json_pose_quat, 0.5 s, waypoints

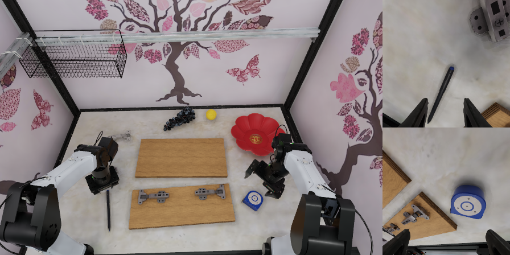R 244 -293 106, 6 31 -95, -63 -73 -27, 93. L 265 291 70, 1 20 -98, 53 -83 -16, 43. Camera -115 -47 891, 63 -1 -77, -2 -100 -1
{"right": {"position": [0.244, -0.293, 0.106], "rotation": [0.156, -0.930, 0.333, 0.026], "gripper": 0.093}, "left": {"position": [0.265, 0.291, 0.070], "rotation": [0.094, -0.956, -0.275, -0.031], "gripper": 0.043}}

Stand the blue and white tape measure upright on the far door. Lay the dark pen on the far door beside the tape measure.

{"right": {"position": [0.232, -0.299, 0.089], "rotation": [0.079, -0.929, 0.347, 0.103]}, "left": {"position": [0.242, 0.286, 0.078], "rotation": [0.010, -0.981, -0.173, 0.092], "gripper": 0.044}}
